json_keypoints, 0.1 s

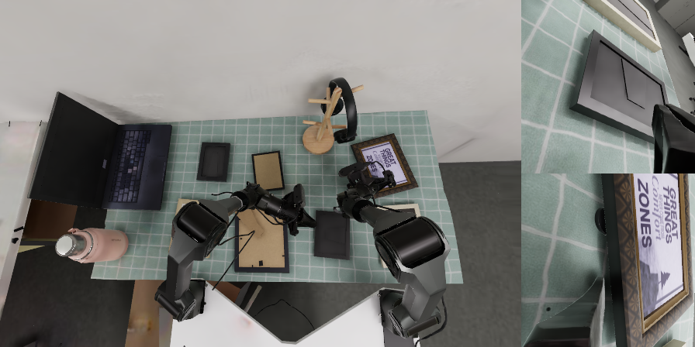R 374 -292 47, 48 -57 -66, 15 -69 70, 97. L 221 -79 61, -31 -85 -42, -81 1 59, 0. Camera 153 8 893, 27 10 -96, 4 -100 -9
{"right": {"points": [316.1, -223.2, 126.9, 365.0, -251.5, 6.0, 382.2, -332.5, 88.3]}, "left": {"points": [259.2, 22.5, 111.9, 213.4, -79.4, 67.0, 229.5, -79.5, 55.2]}}

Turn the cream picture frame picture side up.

{"right": {"points": [308.8, -208.0, 125.8, 355.5, -242.5, 5.6, 373.1, -319.8, 91.5]}}
